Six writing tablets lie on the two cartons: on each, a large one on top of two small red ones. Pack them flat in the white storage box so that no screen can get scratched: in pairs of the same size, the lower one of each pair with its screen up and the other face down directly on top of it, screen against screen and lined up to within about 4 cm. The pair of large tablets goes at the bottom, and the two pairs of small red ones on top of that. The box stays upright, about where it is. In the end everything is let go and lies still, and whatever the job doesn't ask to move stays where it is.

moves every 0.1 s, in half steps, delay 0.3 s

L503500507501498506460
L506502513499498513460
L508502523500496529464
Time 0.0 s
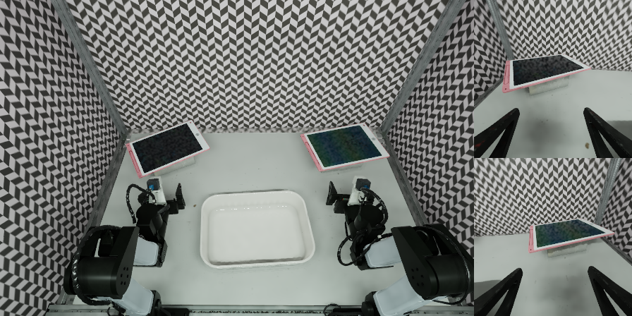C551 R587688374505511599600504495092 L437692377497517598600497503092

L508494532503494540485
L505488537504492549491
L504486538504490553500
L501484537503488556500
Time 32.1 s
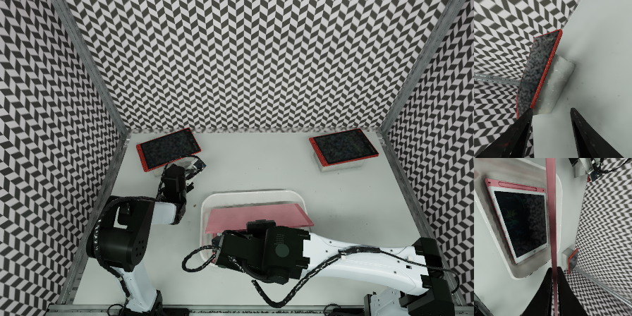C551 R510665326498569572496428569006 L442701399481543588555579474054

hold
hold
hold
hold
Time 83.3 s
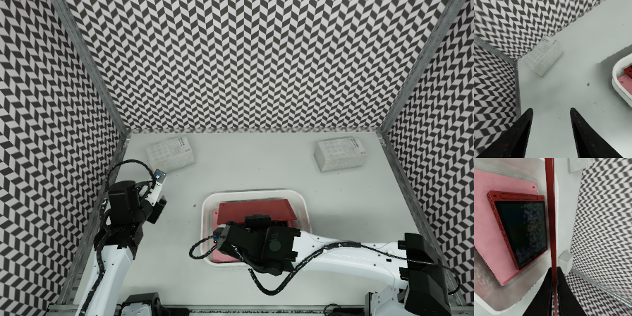C551 R509676338499561579497421561005 L434677360502560580586540468053

hold
hold
hold
R501508506
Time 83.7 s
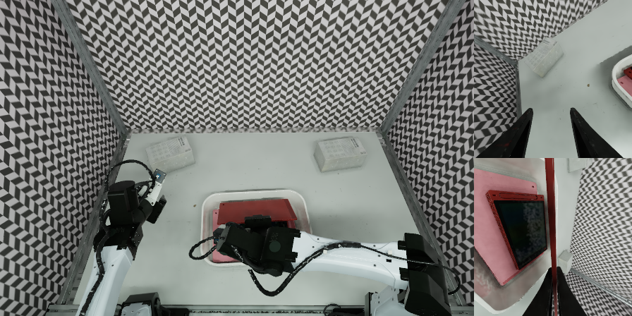C551 R510676338499561579497421561005 L434676360502559581586540468053

R500518511498498501496
R502538519496498502496
R502556525494496501497
R503552523493496499496
R496550521491494500497
R490548517490494502497
R492558517489494500497
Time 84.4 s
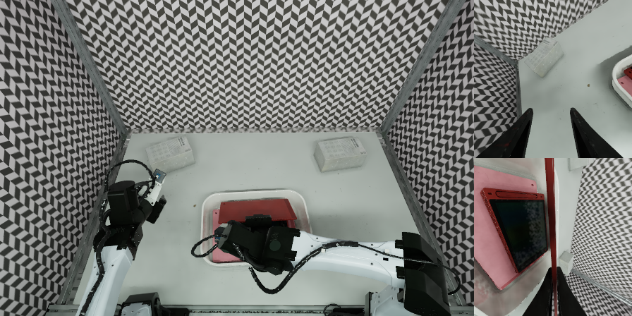C551 R511680340499561579498421561005 L434676360502559581586540468053

R494554511490494498497
R493554510490494498497
R492550508490494498497
R495548509492494497497
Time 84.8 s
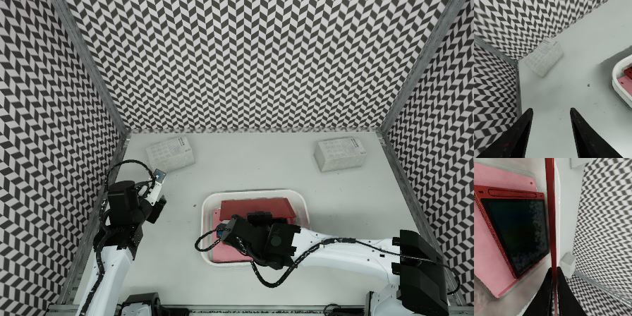C551 R511683343498562579499421562005 L434676360502559581586540468053

R497550508492494497496
R499550507492494497497
R497550508492494497497
R497546508492494497497
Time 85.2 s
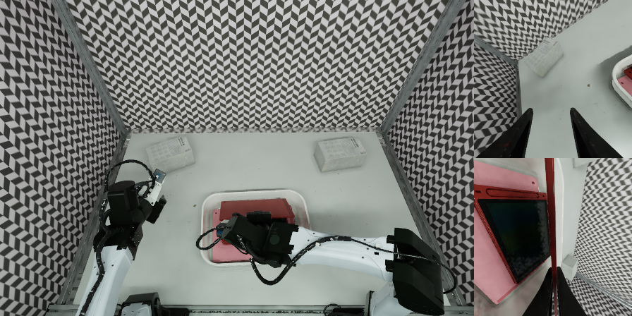C551 R510686345497563578499422563005 L434676360502559581586540468053

R495542504492494497497
R496536502492494497497
R497534499492496497497
R499532498492496497497
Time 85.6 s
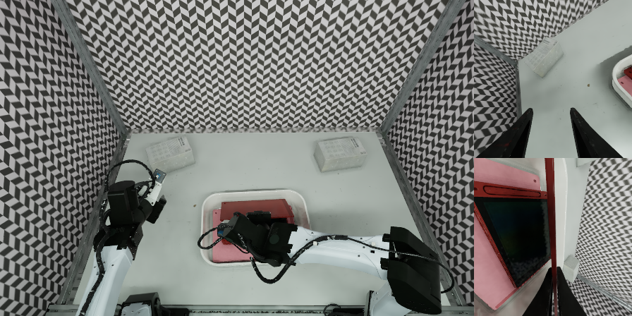C551 R510688346497563577499423563005 L434676360502559581586540468053

R499532498492496497497
R502528499494496496497
R499518498
R497508499
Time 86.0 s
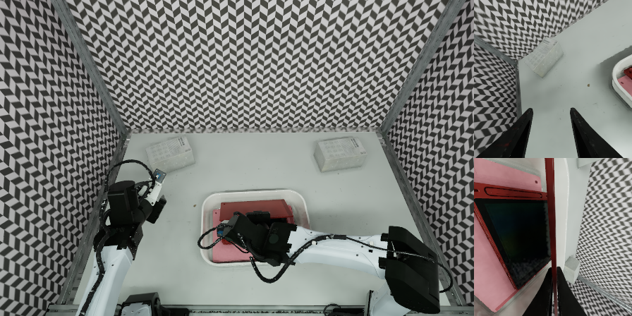C551 R510690346497564577498423564005 L434676360502559581586540468053

R499504498
R501504497
R504504498
R504504498
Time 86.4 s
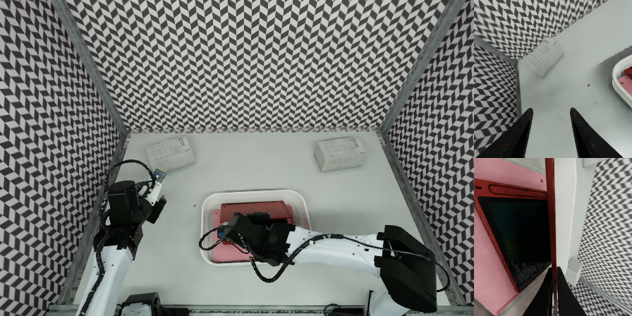C551 R510692346496565576497424565005 L434676360502559581586540468053

R504504498
R504504498
R504504498
R504502498
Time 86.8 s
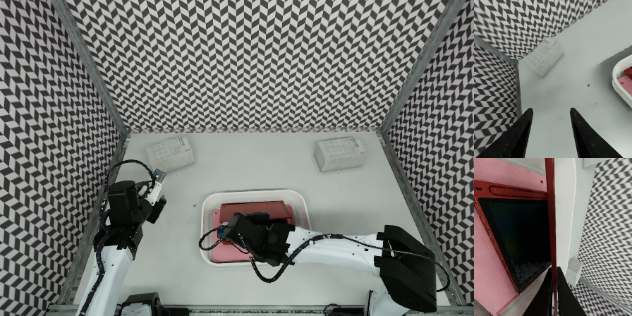C551 R510692346496565576497424565005 L434676360502559581586540468053

R504502498
R504502498
R504504498
R504502498
R504502498
R504502498
R504502498
R504502498
R504502498
R501508506495500498540
R498514514490500498540
R494526511478500499538
R485526506470500502512
R478522499466500508506
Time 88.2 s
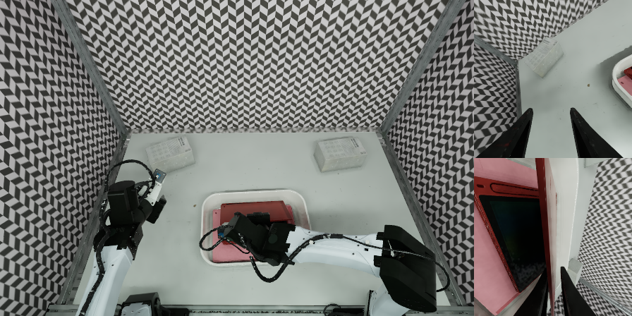C551 R511694346497567574496426567029 L434676360502559581586540468053

R477524493465500509500
R478530486465502509500
R478532481466502508500
R478522481470504511500
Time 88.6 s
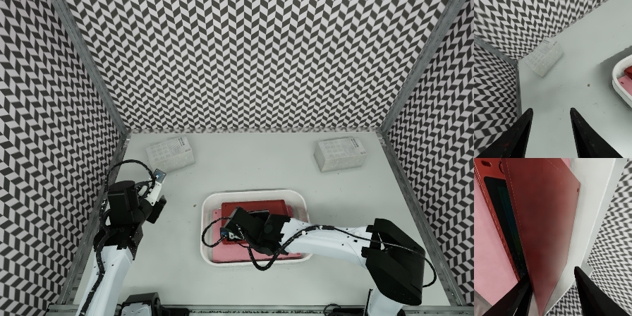C551 R512701346501578562492438578054 L434676360502559581586540468053

R477512482473504512500
R477484484483504512500
R476462485492504512500
R478432495508504512500
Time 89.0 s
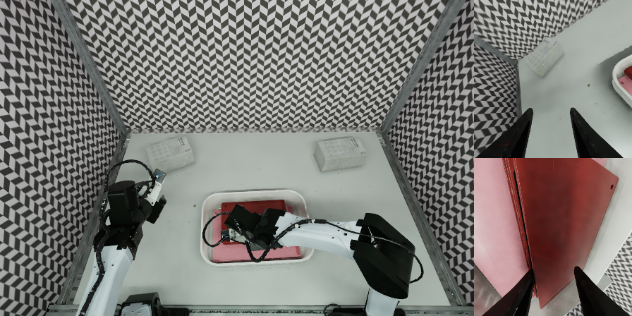C551 R513708343502589546491454588054 L434676360502559581586540468053

R479406507518504512500
R491386510520508515500
R505376515522512519500
R529384516521520522500
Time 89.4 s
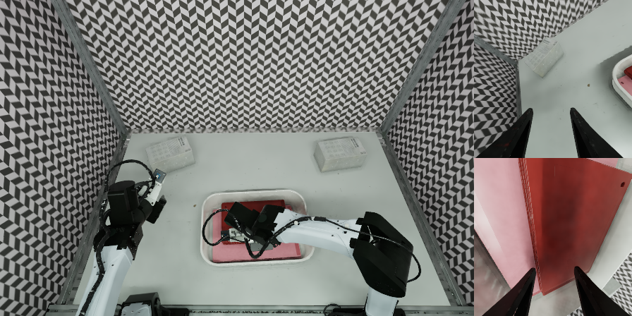C551 R513707341503591541492460591054 L434676360502559581586540468053

R546398515519524522500
R559414515518530525500
R570430515518532525500
R576442512517532523500
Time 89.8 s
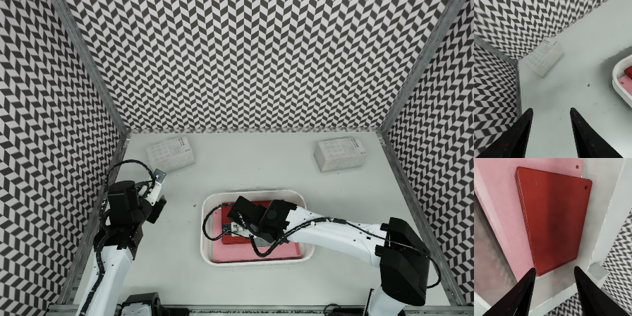C551 R515693341500589546497454589054 L434676360502559581586540468053

R575446515518532525500
R574448518518532527500
R574452518519530529500
R542460516517522523500
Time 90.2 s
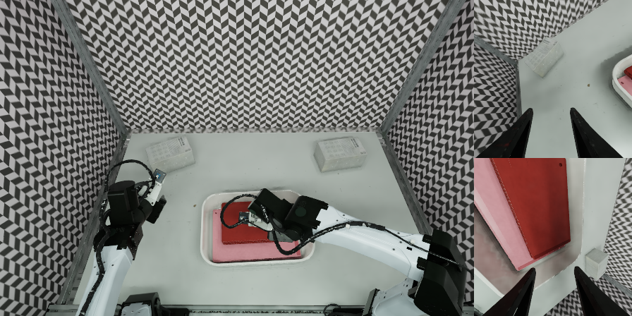C551 R527685342499586551513449585054 L434676360502559581586540468053

R534462518519520522500
R526464519517518523500
R534468518517518523500
R522464519517516523500
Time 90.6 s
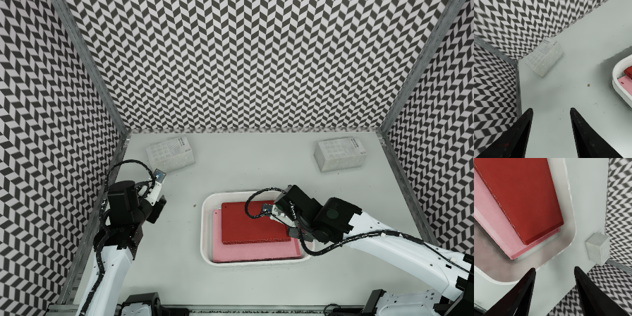C551 R540681342500584555527447581054 L434676360502559581586540468053

R510466517516510521500
R505470517513508518500
R507472516512506517500
R505470515512504517500
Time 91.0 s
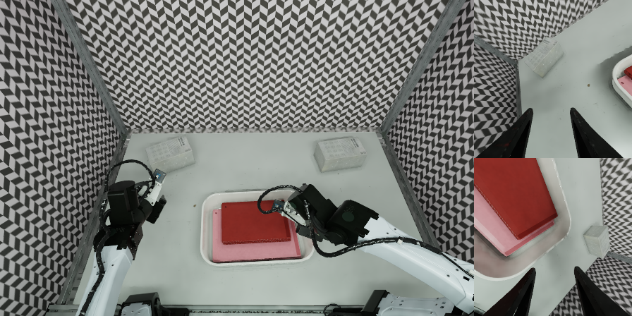C551 R547680343501582557535446577054 L434676360502559581586540468053

R501470513514502516500
R501472513514502516500
R502472514513502514500
R500472515513502514500
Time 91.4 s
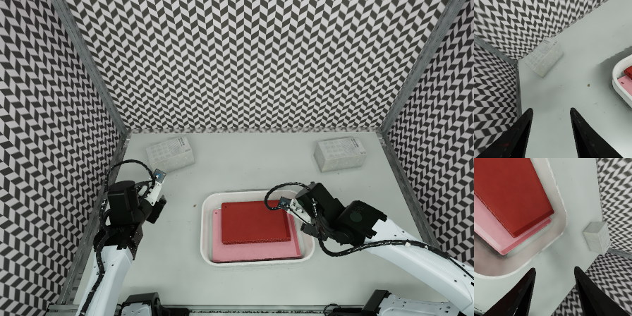C551 R551680343501582558539447575054 L434676360502559581586540468053

R494472516513500514500
R489472514512500512500
R485472515512500512500
R485472515512500512500
